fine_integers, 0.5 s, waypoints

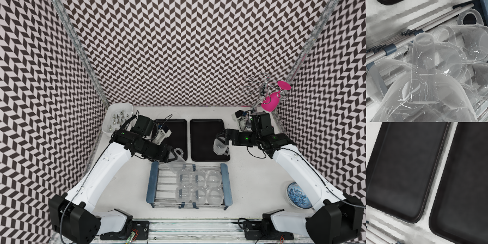R 331 -135 234, 49 60 -63, 31 -79 -52, 91. L 238 115 224, 10 -62 -77, -38 -74 55, 68. Camera -112 52 887, 63 0 -78, 0 -100 0
33127,-13472,23365,-23704,-1792,-7852,9139,23788,11451,22394,24394,-4428,2915,6815

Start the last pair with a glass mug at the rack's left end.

33771,-16409,19678,-28375,-3713,-6041,9140,22462,13340,19996,26730,-9070,4085,2720
